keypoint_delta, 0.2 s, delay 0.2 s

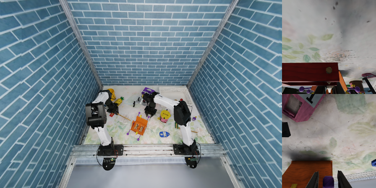R 84 792 403, -13 96 -26, 90 0 -44, 33. L -215 777 424, 36 92 -18, 44 1 90, 15. Camera 864, 1 76 65, 100 -1 0

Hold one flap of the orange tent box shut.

R501496497494501503502501499 L500500500493500487507500513
